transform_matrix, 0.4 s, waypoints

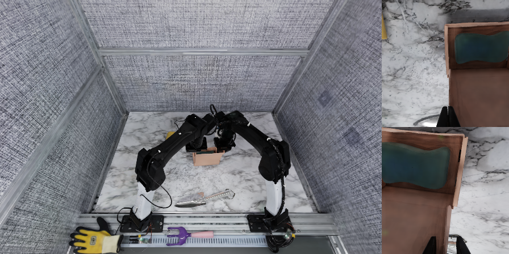R 320 -90 122, -14 13 -98, 16 -97 -15, 21. L 304 49 167, 12 3 -99, 5 -100 -2, 1. Camera -124 72 881, 64 0 -77, 0 -100 0
right matrix: 0.976 0.163 -0.145 0.320 0.182 -0.975 0.128 -0.090 -0.120 -0.151 -0.981 0.122; gripper: 0.021
left matrix: 0.991 0.052 0.124 0.304 0.049 -0.998 0.029 0.049 0.125 -0.022 -0.992 0.167; gripper: 0.001

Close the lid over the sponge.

right matrix: 0.990 0.141 -0.020 0.315 0.143 -0.979 0.143 -0.092 0.001 -0.145 -0.989 0.149; gripper: 0.022
left matrix: 0.991 0.052 0.127 0.305 0.049 -0.998 0.032 0.050 0.128 -0.025 -0.991 0.167; gripper: 0.000
